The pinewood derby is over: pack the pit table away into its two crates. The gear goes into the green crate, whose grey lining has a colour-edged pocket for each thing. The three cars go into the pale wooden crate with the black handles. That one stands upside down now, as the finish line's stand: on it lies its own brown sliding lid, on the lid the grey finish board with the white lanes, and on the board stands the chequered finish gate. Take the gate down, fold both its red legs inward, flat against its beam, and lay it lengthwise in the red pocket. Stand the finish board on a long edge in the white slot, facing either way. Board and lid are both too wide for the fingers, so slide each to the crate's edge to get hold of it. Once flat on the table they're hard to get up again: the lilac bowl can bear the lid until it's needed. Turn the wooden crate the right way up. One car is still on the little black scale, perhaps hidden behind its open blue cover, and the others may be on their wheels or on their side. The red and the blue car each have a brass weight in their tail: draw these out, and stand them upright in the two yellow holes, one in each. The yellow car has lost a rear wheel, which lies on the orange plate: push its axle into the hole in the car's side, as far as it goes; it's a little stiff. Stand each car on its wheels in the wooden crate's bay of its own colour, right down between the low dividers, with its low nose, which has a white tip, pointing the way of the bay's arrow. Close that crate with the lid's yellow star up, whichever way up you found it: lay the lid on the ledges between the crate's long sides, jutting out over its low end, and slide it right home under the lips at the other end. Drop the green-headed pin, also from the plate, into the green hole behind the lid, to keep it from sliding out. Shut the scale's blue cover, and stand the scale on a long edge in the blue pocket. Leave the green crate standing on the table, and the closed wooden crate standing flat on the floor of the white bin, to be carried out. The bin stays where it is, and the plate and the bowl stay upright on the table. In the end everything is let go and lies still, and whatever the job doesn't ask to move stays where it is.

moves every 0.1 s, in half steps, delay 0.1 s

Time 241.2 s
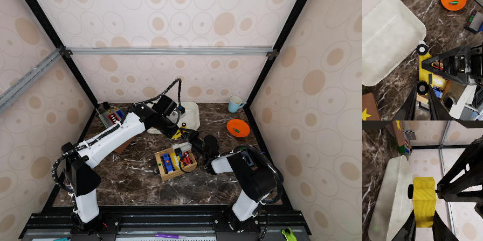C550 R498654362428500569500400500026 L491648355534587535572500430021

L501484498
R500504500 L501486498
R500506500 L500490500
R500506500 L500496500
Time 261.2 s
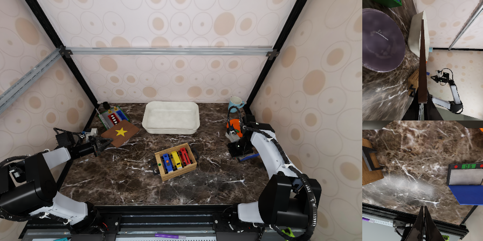C550 R566668333490599510597507525003 L413663350579526556523403512005

R553490503515490500500 L554474455498524493496
R549494504515488500500 L553478453496524491496
R553498505515488500500 L559482448496526491496
R574502504516492501500 L571478441496532491496
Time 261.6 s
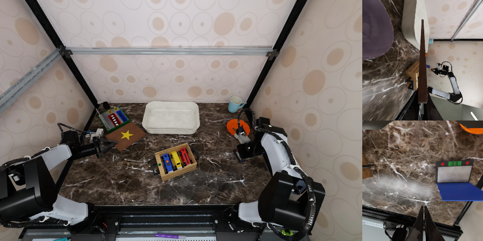C550 R575668333491599514597506524003 L420661345584527547525404510005

R552502507513492499500 L552478455498524491496
R550508508513488499500 L551480452498524491496
R554510509513488499500 L554484449496524491496
R575514507513492498500 L568484444496530493496
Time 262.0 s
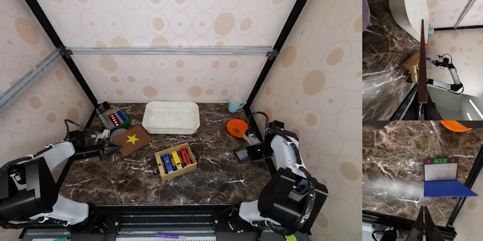C550 R586670332492598518597504524003 L428659339589527535527404506005

R554508509511492497500 L552486457494522492496
R536526512513490498500 L551488454496522493496
R527538516513490498500 L553492453496522493496
R528552512511492499500 L560496449493526494496
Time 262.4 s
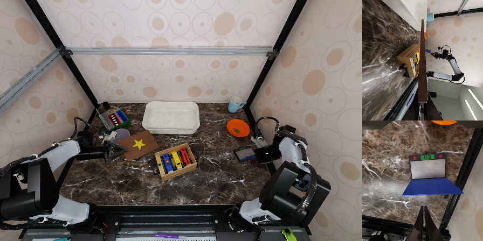C550 R596674332493598521597502523003 L436658333593528523528404501005

R523538513511494499500 L546498457491518493496
R514512516511492497500 L534506460490514493496
R505494518511492497500 L529510463490512493496
R502490515511494499500 L532514459487512494496
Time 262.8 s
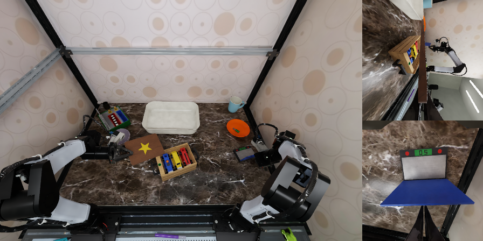C550 R599681332493597521597502524003 L444657329595528513528404495005

R499490510508494500500 L530516461487512494496
R498490508506496500500 L524514467487508494496
R496490505506496500500 L520512473489508495496
R496492505504496499500 L518512474489506495496
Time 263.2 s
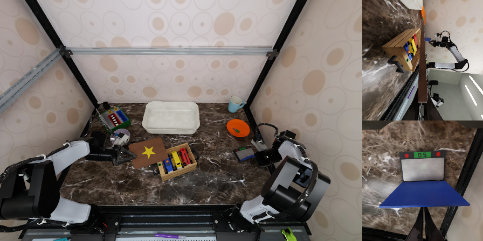C550 R599681333493597523597501525003 L448659325596528506528404494005

R497492503 L518512474489506495496
R498492501 L518514474487506494496
R499492502 L515512477487504496496
R499494502 L510510480487502496496
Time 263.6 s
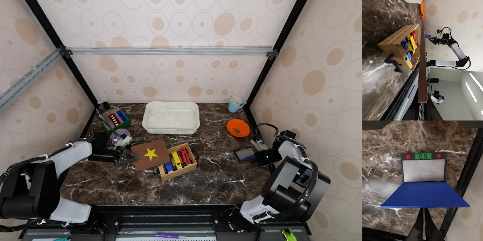C550 R599681333493597524596501526003 L450660323596528502528404492005

R500496500 L505508483487500496496
L502508484485500496496
L502508484485500496496
L502508484485500496496
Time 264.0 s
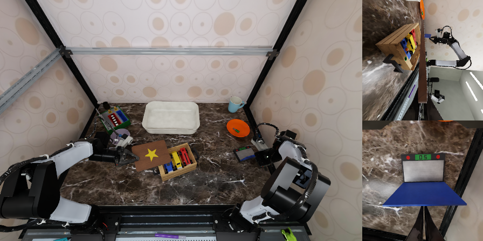C550 R599680333493597525596500527003 L451660323596528502528404492005

L502508484487500496496
L503506488488500497496
L502502492493500496496
L502500499495498496496
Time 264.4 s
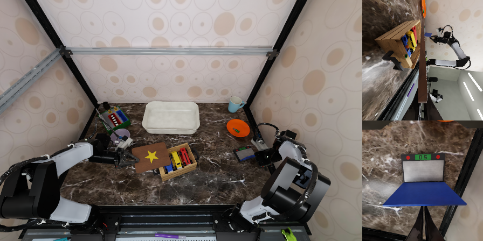C550 R599680333493597525596500527003 L451661321596527501527404496005

hold
hold
L501496504
L499496504
